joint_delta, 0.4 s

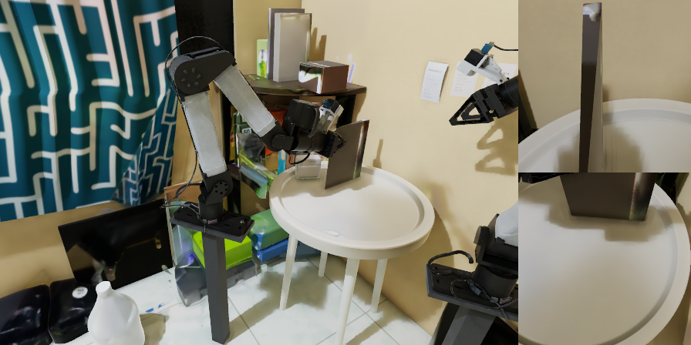R joints -7 63 78 -83 -43 -59, 210 -219 784, 35 65 -68, 87 -49 -2, 60. L joints -47 79 26 39 -14 -4, 298 46 650, 81 -53 -25, -54 -84 0, 22. Camera -563 -47 987, 82 33 -47, 38 -93 1

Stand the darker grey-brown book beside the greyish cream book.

R500500500500500500501 L498603446769484527501
